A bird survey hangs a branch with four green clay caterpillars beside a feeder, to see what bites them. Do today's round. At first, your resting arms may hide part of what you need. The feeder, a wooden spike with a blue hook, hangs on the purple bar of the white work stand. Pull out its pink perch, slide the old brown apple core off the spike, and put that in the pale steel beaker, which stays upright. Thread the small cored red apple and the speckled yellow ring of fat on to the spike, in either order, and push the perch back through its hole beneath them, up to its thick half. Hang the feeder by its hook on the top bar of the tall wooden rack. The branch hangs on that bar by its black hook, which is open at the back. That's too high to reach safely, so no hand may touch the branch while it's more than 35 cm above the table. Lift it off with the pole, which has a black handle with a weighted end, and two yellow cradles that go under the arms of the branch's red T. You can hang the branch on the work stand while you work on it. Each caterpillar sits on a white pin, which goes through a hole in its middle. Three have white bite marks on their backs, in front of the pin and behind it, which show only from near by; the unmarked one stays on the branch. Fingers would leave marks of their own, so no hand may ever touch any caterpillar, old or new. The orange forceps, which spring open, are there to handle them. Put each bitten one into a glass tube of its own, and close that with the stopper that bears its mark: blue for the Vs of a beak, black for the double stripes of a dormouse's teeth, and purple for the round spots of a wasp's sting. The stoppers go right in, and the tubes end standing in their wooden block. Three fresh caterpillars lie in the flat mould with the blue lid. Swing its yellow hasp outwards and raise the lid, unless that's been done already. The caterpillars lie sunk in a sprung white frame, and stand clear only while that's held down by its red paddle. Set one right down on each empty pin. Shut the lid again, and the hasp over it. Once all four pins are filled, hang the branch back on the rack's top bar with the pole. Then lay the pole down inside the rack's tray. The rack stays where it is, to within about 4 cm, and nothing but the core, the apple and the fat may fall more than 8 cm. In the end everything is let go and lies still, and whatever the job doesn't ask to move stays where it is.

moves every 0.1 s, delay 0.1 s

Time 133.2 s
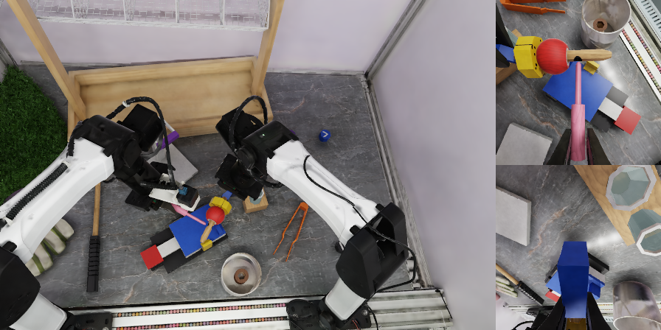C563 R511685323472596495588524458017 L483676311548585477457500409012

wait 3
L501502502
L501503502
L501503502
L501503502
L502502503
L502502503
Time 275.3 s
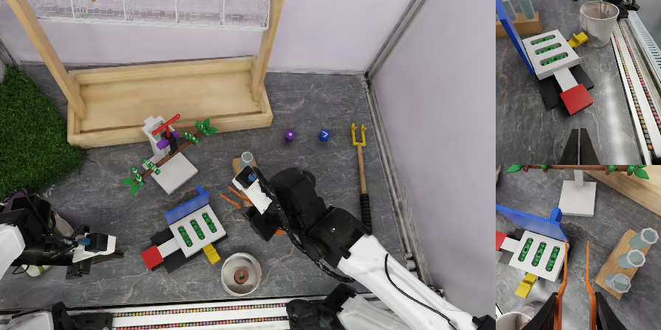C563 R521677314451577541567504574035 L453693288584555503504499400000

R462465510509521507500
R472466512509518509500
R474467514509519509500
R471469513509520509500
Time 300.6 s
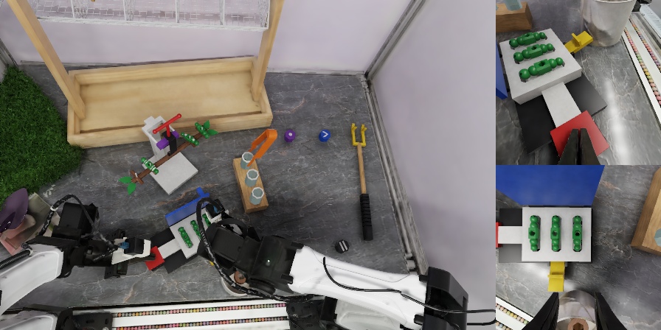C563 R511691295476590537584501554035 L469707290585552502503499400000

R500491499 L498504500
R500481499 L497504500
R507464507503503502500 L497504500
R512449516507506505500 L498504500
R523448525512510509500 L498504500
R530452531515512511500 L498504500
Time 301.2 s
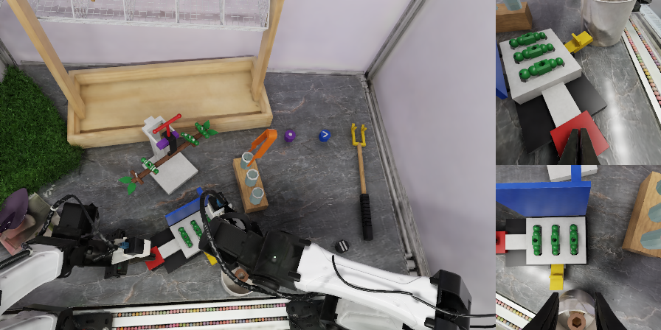C563 R512683298475588541586502551035 L469707290585552502503499400000

R532459533517513511500 L498504500
R532465534517513510500 L498504500
R529466535518512510520 L498504500
R527463537519512512520 L498504500
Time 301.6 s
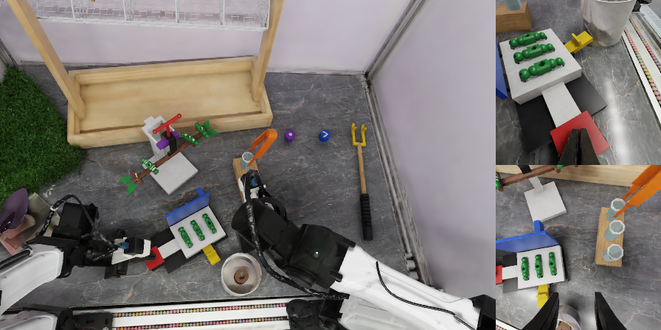C563 R523671310473576559594507534044 L469707290585552502503499400000

R525460537520512513511 L498504500
R524458537521512513500 L498504500
R523457536521511513500 L497504500
R522457536521511514500 L497504500
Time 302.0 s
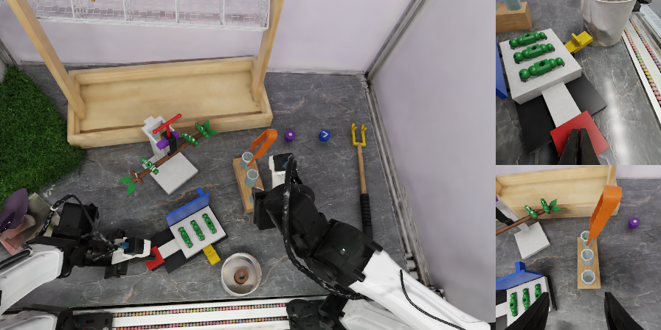C563 R532663320475564573597512522054 L469707290585552502503499400000

R515460536520508513500 L498504500
R507464534518505512500 L498504500
R499470525515501509500 L498504500
R493480522511498507500 L498504500
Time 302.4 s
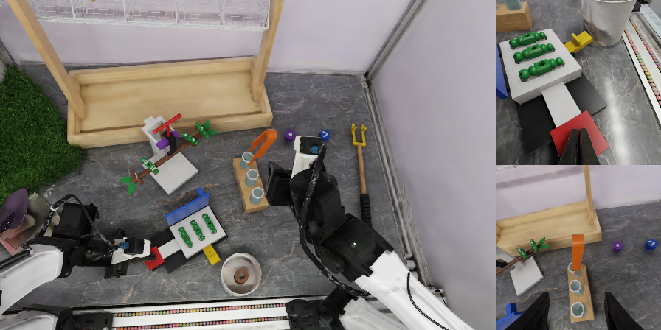C563 R538655332480549585597520511054 L469707290585552502503499400000

R490488519508496504500 L498504500
R491493518506496503500 L498504500
R491493513505496503500 L497504500
R492493510504496502500 L498504500
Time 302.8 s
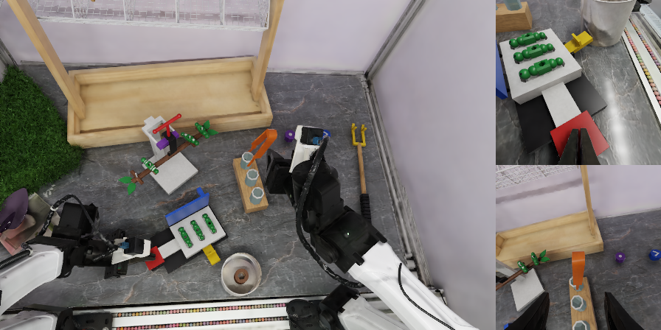C563 R538655337479545587597523511054 L469707290585552502503499400000

R493494508503496502500 L498504500
R494496508502497501500 L498504500
R494497508502497501500 L497504500
R494497508502497501500 L498504500
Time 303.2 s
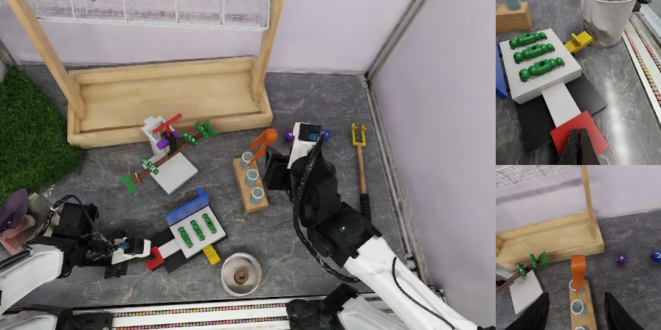C563 R537657340479545587597523511055 L469707290585552502503499400000

R495495508503497501500 L498504500
R495493506503497501500 L498504500
R494491503503496501500 L497504500
R494491502503496501500 L498504500
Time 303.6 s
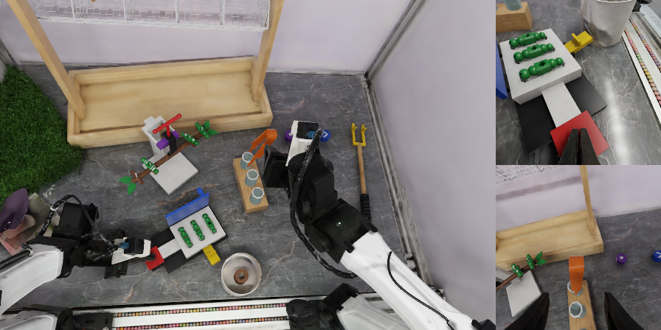C563 R537658341480546587597522511055 L469707290585552502503499400000

R495491502503496501500 L498504500
R495491502503497501500 L498504500
R496491502503497501500 L498504500
R496492501503498501500 L498504500
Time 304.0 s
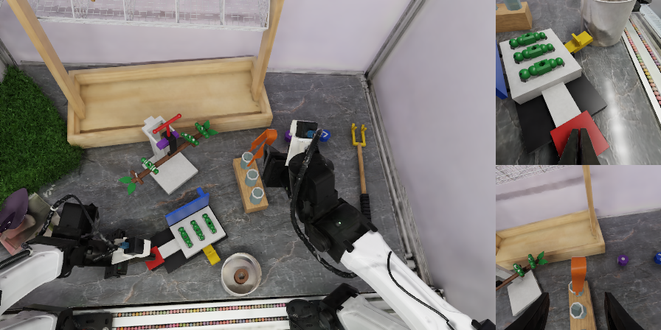C563 R536657341478545587597522513055 L469707290585552502503499400000

R498493501 L498504500
R499495500 L497504500
R500496500 L497504500
R500497500 L498504500
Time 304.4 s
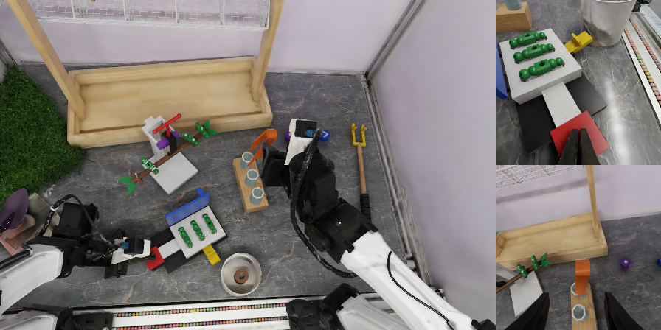C563 R536656342477544587596522515055 L469707290585552502503499400000

R500498500 L498504500
R500498500 L498504500
R500498500 L498504500
R500498499 L498504500
R500498499 L498504500
L497504500
R501498500 L497504500
R501498500 L498504500
L498504500
L498504500
R500500503500499502500 L498504500
R500502505501498503500 L498504500
R501507507500498503500 L498504500
R503513507 L498504500
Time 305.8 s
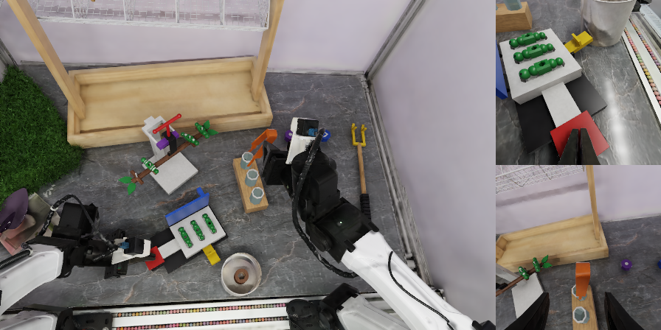C563 R536654343476541588596525515055 L469707290585552502503499400000

R502517504 L498504500
R500519502497498499500 L497504500
R498516500497498499500 L497504500
R498514500497499499500 L498504500
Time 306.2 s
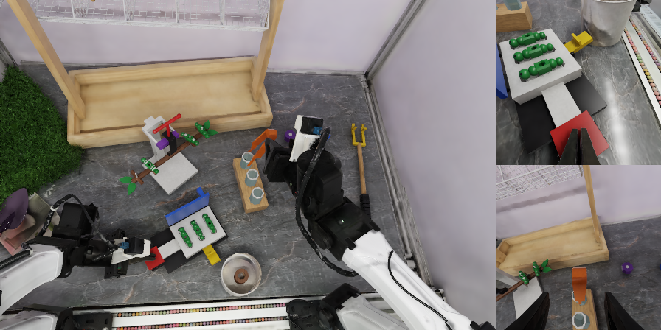C563 R537655344475540588595526515055 L469707290585552502503499400000

R497516505497499499500 L498504500
R496517510498499499500 L498504500
R496518513 L498504500
R496517513 L498504500
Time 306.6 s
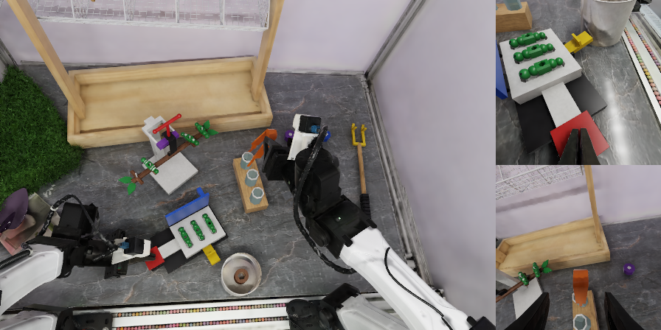C563 R536657346475540588595527515055 L469707290585552502503499400000

R496515512 L498504500
R496513511 L497504500
R498511507 L497504500
R498510507 L498504500
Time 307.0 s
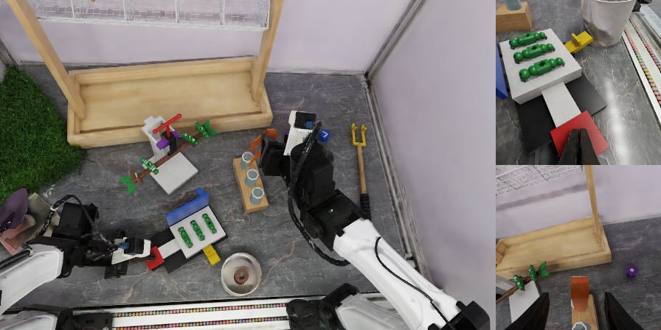C563 R535659349475541588595527515055 L469707290585552502503499400000

R498509507 L498504500
R498511508 L498504500
R498512508 L498504500
R498511508498499498500 L498504500
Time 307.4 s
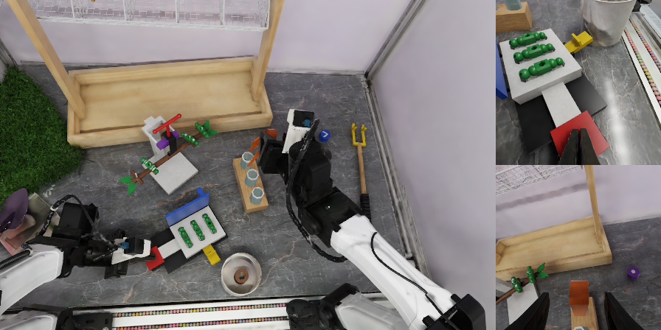C563 R535660351475541588595527515055 L469707290585552502503499400000

R498509507 L498504500
R498508505 L497504500
R498503504 L498504500
R498501504 L498504500
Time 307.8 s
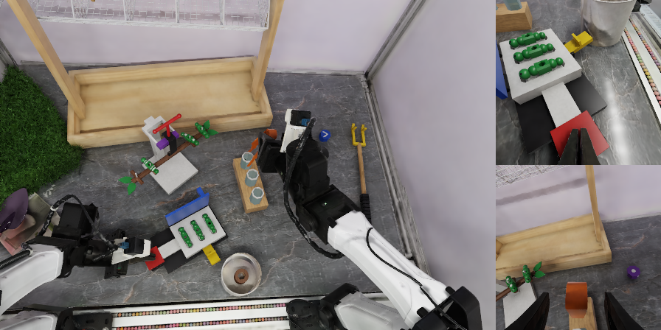C563 R534663352475542587596526515055 L469707290585552502503499400000

R499501504 L498504500
R499501504 L497504500
R499501503 L497504500
R499500501500499500460 L498504500
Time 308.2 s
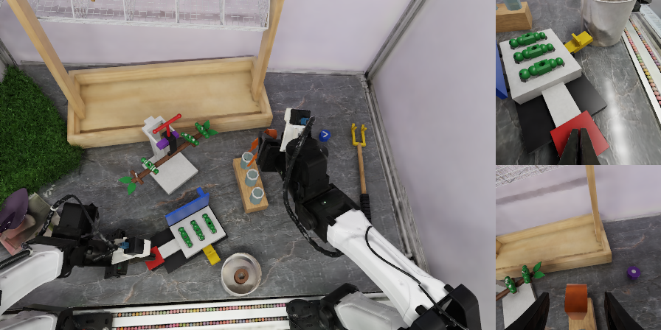C563 R534663353475543587596525515055 L469707290585552502503499400000

R499500500500499500460 L498504500
R500500500500500500464 L498504500
R500500500500500500481 L498504500
R500500500500500500482 L498504500
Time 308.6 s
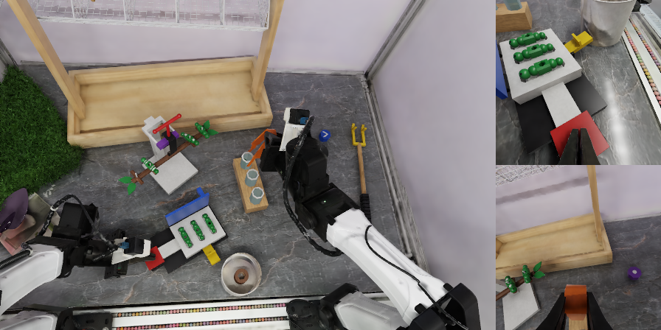C563 R534663353474543587595525516019 L469707290585552502503499400000

R500500500500500500482 L498504500
L498504500
L498504500
L498504500
L497504500
L497504500
L498504500
L498504500
L498504500
L498504500
L498504500
L498504500
L497504500
L498504500
R500500500500499504490 L498504500
R501500500499498508490 L498504500
R505501500499498511490 L497504500
R507501500500498513490 L497504500
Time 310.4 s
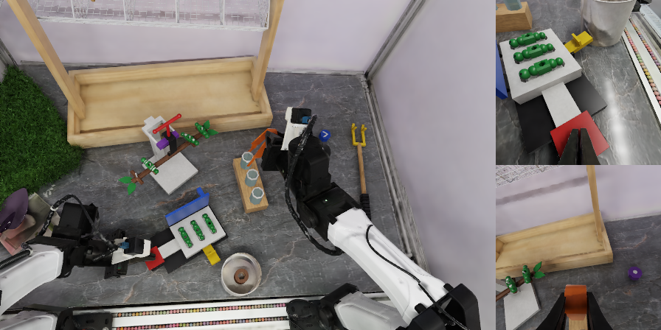C563 R535663353473543586595527516019 L469707290585552502503499400000

R508502499500498514490 L498504500
R508502498501498515490 L498504500
R509502498501498515490 L498504500
R508502497501498515490 L498504500
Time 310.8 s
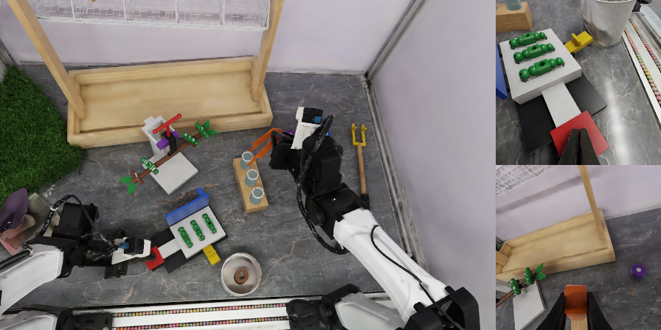C563 R539665354466541585590540517019 L469707290585552502503499400000

R508502498501499514490 L498504500
R508502498501499514490 L498504500
R508502498501499514490 L498504500
R508502498501499514490 L498504500
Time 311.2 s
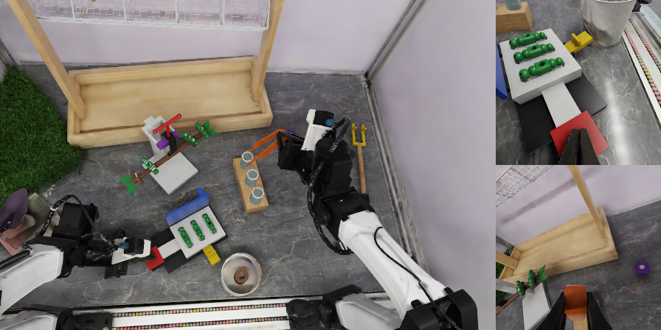C563 R543667355461538584585550516019 L469707290585552502503499400000

R508502498501498514490 L498504500
R508502498501498514490 L497504500
R507504498501498514490 L497504500
R505505498501498514490 L498504500
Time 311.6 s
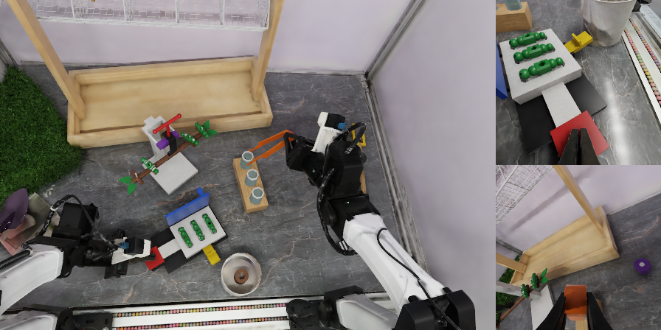C563 R546668355458535584579559515019 L469707290585552502503499400000

R504507499501498514490 L498504500
R505507499500498514490 L498504500
R505506499501498514490 L498504500
R505506499501498514490 L498504500
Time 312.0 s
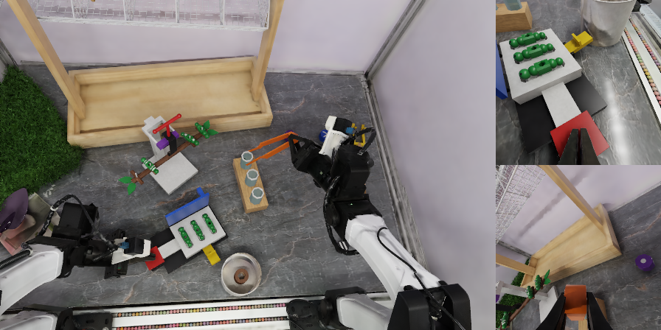C563 R549670356454531583572568514019 L469707290585552502503499400000

R505506499501498514490 L498504500
R504506499501498514490 L497504500
R504505499501498513490 L497504500
R504505499502498513490 L498504500
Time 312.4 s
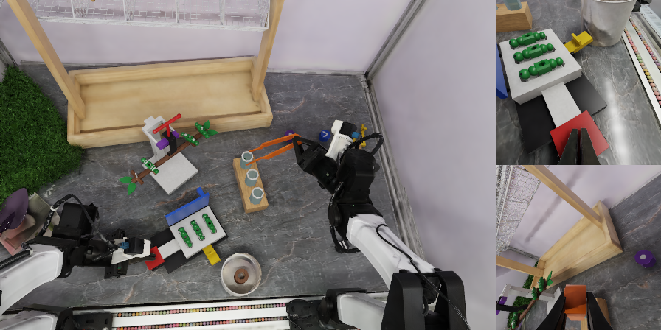C563 R552674356450526583562577513019 L469707290585552502503499400000

R504505499502498513490 L498504500
R505505499502498514490 L498504500
R504505498502498513490 L498504500
R504505498502498513490 L498504500
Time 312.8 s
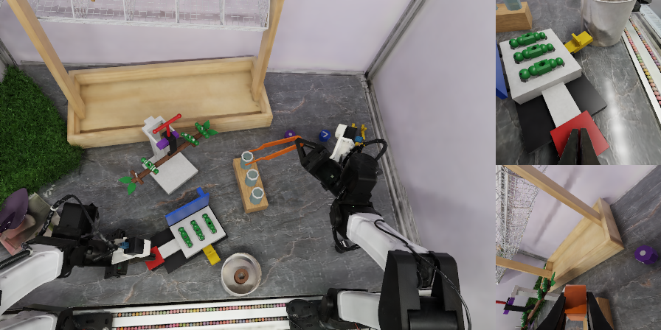C563 R555677357446521582552584513019 L469707290585552502503499400000

R504505498502499512490 L498504500
R504506498502499512490 L497504500
R504506497502499511490 L497504500
R504507497502499510490 L498504500
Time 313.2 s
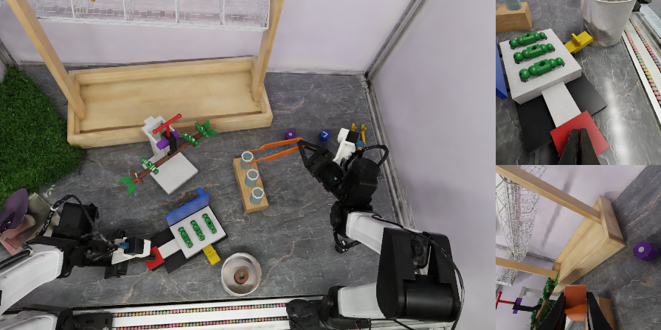C563 R556680358443516581544589513019 L469707290585552502503499400000

R504507497502499509490 L498504500
R503508497502499509490 L498504500
R504509496502500507490 L498504500
R504510496502500506490 L498504500
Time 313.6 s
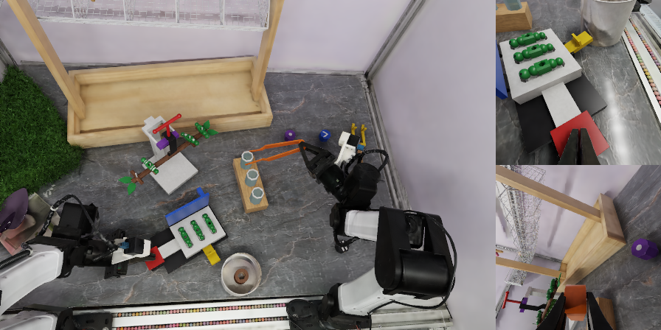C563 R558683358441511580535592514019 L469707290585552502503499400000

R505511496501501504490 L498504500
R504512496500501504490 L498504500
R504512496499501503490 L498504500
R504512496498502502490 L497504500
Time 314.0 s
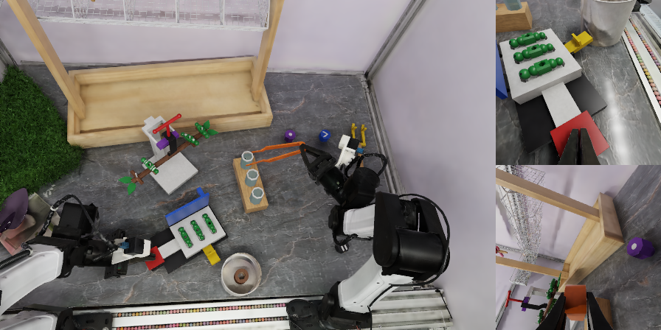C563 R559687358440507580531594515019 L469707290585552502503499400000

R504512495497502502490 L497504500
R503513495497502501490 L498504500
R504515495496502501490 L498504500
R503515495496502501490 L498504500
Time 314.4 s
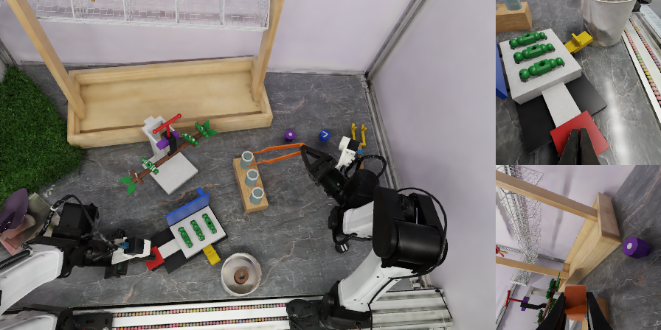C563 R560688358440507580530594515019 L469707290585552502503499400000

R502512495496502501490 L498504500
R501509495497501501490 L498504500
R501508495497501501490 L498504500
R501508495497501501490 L497504500
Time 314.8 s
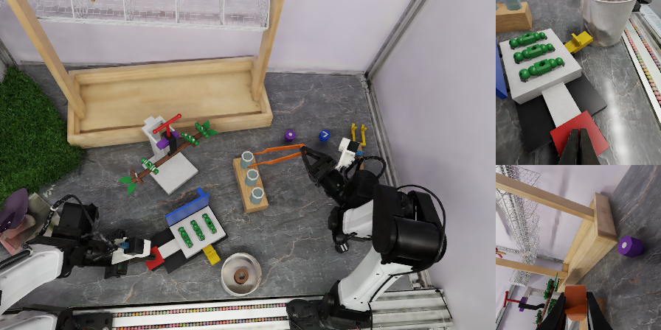C563 R560689358440507580530594514019 L469707290585552502503499400000

R500508495497501501490 L497504500
R500507496 L498504500
R500505497 L498504500
R500503499 L498504500
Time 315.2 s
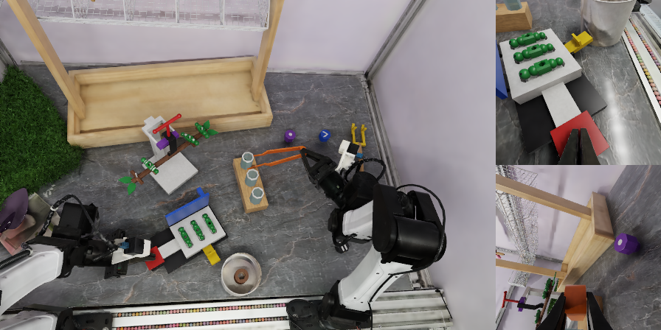C563 R561691358441508580530595512019 L469707290585552502503499400000

R499502499 L498504500
L498504500
L498504500
L497504500
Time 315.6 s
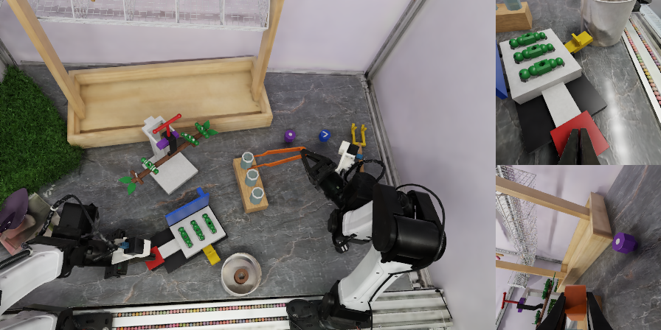C563 R561691357441509580530595511019 L469707290585552502503499400000

L497504500
R504500499500498500490 L498504500
R509500498 L498504500
R518500500499499500490 L498504500
R522500502498500500490 L498504500
R521497502496501501490 L498504500
R519492501496501502490 L498504500
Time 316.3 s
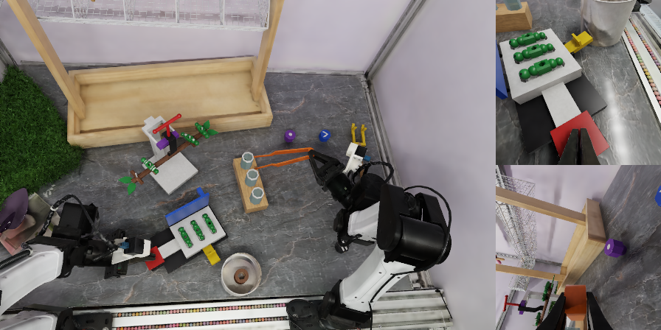C563 R568692358444510582529595508019 L469707290585552502503499400000

R516488498491504504490 L498504500
R517483497488506506490 L498504500
R517484496484509508490 L497504500
R519492496480511510490 L497504500
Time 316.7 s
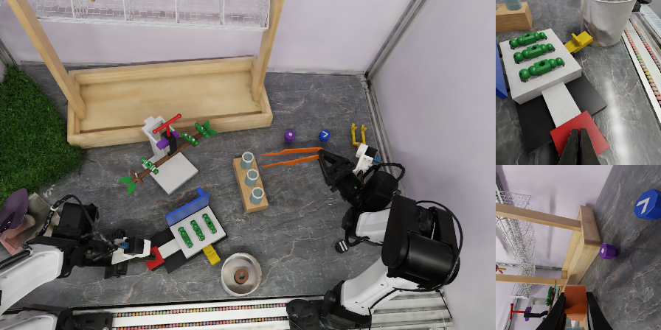C563 R573689356447514584526597500019 L469707290585552502503499400000

R520502495477512511490 L498504500
R521507493476512512490 L498504500
R521510492476513512490 L498504500
R520509491476513512490 L498504500
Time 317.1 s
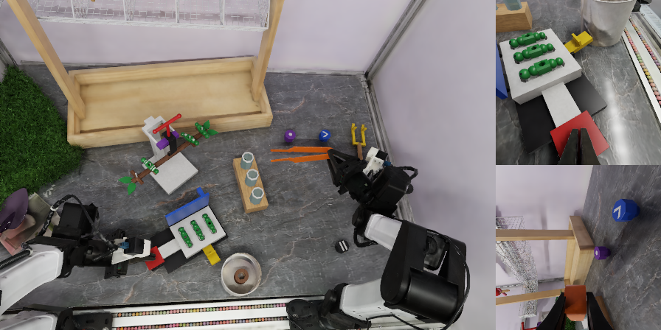C563 R579688355455526585516596479019 L469707290585552502503499400000

R519510491476512512490 L498504500
R520510491477512512490 L498504500
R519512490477512512490 L497504500
R518515489478513511490 L497504500
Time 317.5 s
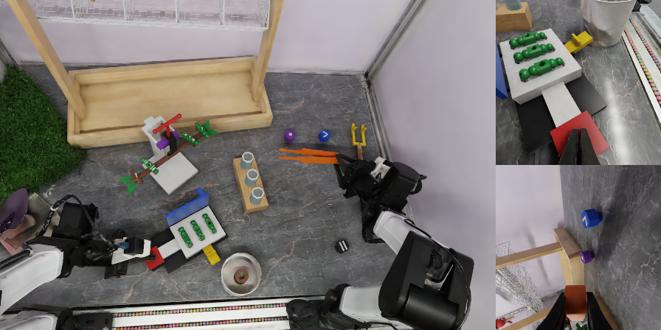C563 R586692353463543582501589454019 L469707290585552502503499400000

R518517488478513511490 L498504500
R518519489478513511490 L498504500
R517520490480512510490 L498504500
R515523490481510510490 L498504500
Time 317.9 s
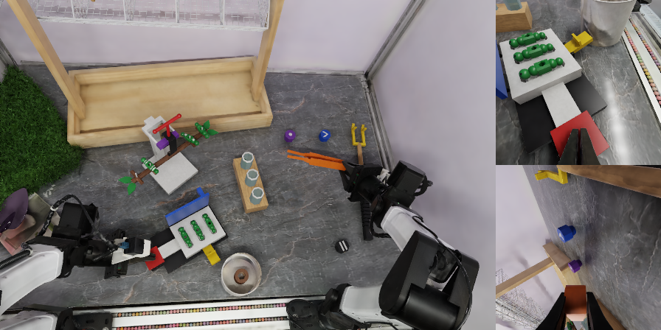C563 R592697351469555577486578439019 L469707290585552502503499400000

R509517491486507507490 L498504500
R506514495491504505490 L498504500
R504511500496502502490 L497504500
R504509502 L498504500
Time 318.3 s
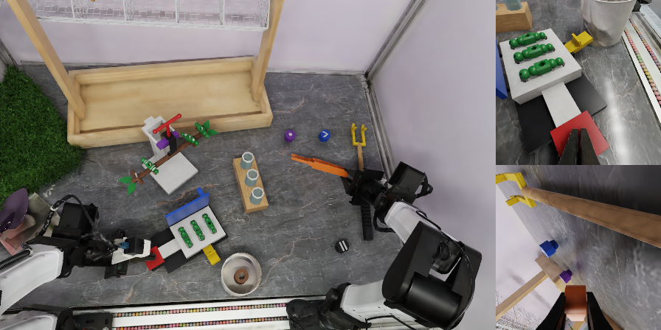C563 R593703349470562572479570431019 L469707290585552502503499400000

R504507503 L498504500
R504504503 L498504500
R503504502 L497504500
R502506499 L498504500
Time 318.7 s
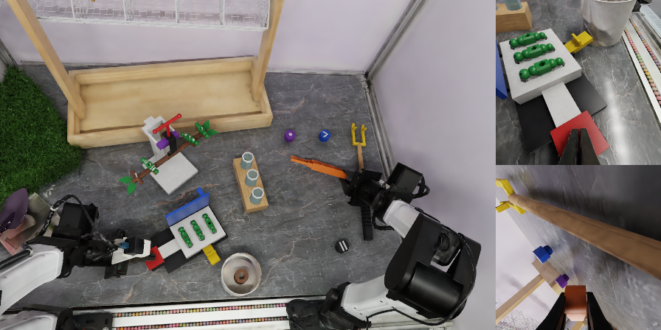C563 R594706349470563572479569431019 L469707290585552502503499400000

R501507498499501501490 L498504500
R500508497 L498504500
R500506498 L497504500
R500503498 L498504500
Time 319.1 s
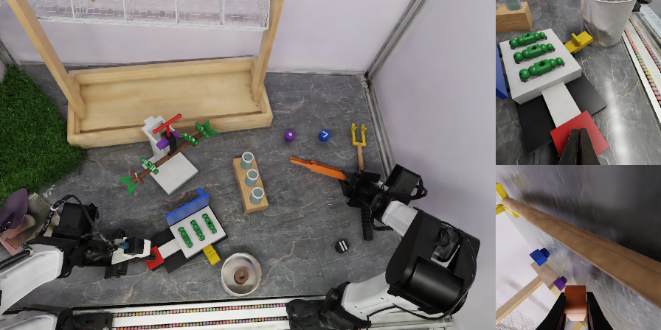C563 R594709349470563572478568430019 L469707290585552502503499400000

L498504500
L498504500
L497504500
L498504500
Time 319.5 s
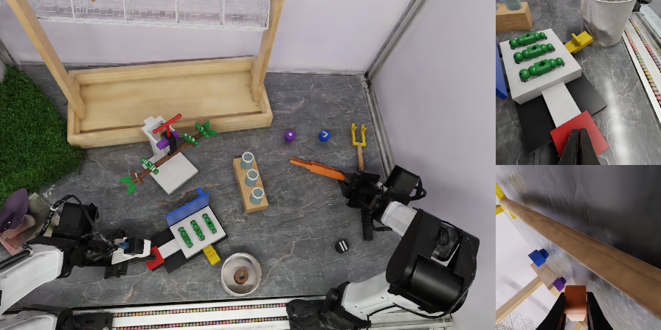C563 R594709349470563572478569431019 L469707290585552502503499400000

L498504500
L498504500
L497504500
L498504500
L498504500
L498504500
L498504500
L498504500
L498504500
L497504500
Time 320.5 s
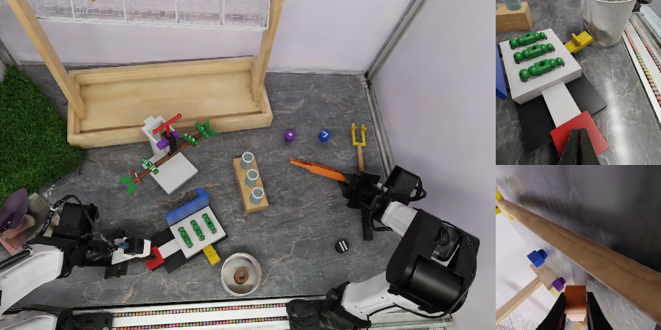C563 R594709349470563571477568430019 L469707290585552502503499400000

L497504500
R501499501500500500514 L498504500
R501499501500500500508 L498504500
R501499501500500500507 L498504500
L498504500
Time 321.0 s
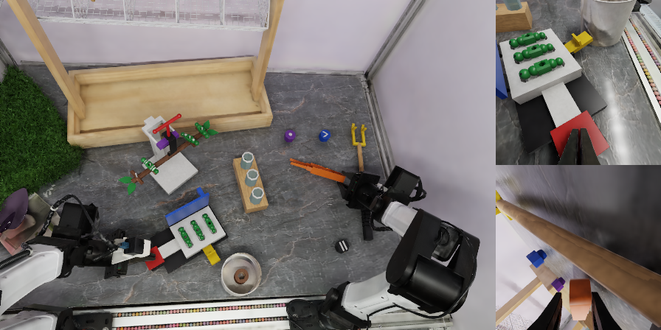C563 R594709348470563571477568430028 L469707290585552502503499400000

R500498502 L498504500
R500498502 L498504500
R501498502 L497504500
R499497497 L497504500
R497496492 L498504500
R495494486 L498504500
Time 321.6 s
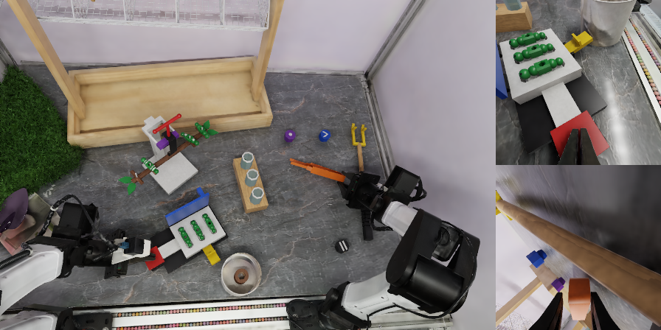C563 R594709348470564571477567430027 L469707290585552502503499400000

R494493482 L498504500
R492486480 L498504500
R491479480500498500500 L498504500
R484474484502493497500 L498504500
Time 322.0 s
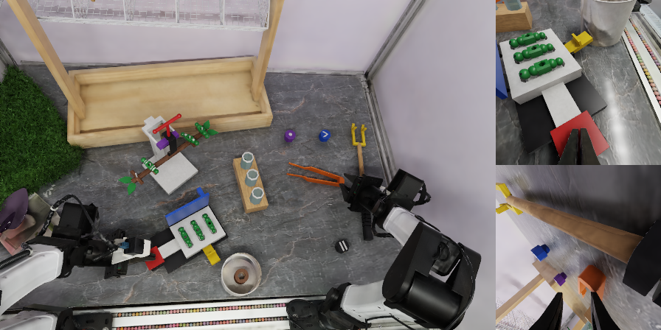C563 R594704345471563573477569431027 L469707290585552502503499400000

R476474487504489496500 L497504500
R469479493506484494500 L497504500
R464482498509481491500 L498504500
R463484502511479490531 L498504500
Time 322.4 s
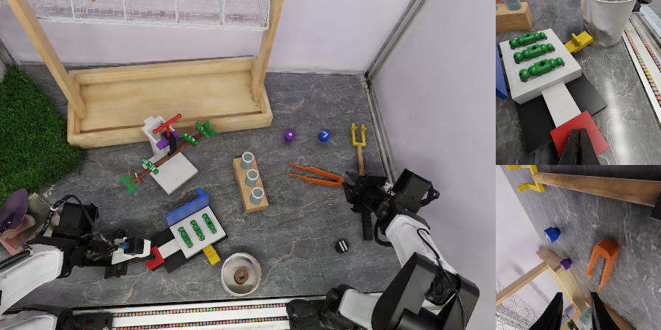C563 R589695343469560574488575435027 L469707290585552502503499400000

R465485502513478488531 L498504500
R468486502514478488516 L498504500
R470487503515478487500 L498504500
R473486505516478486500 L498504500
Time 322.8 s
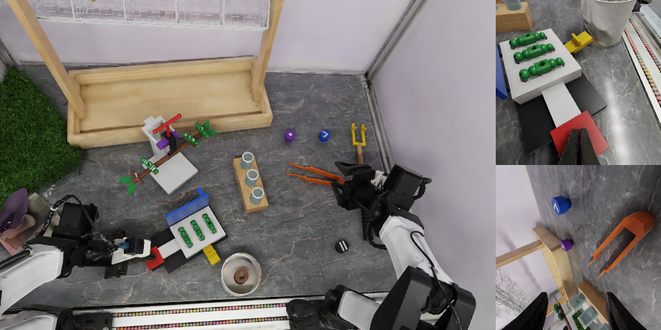C563 R581691343461556573505581441058 L469707290585552502503499400000

R474486505517478486500 L497504500
R476486505518477486500 L497504500
R477485506519477486500 L498504500
R478485506519477486500 L498504500
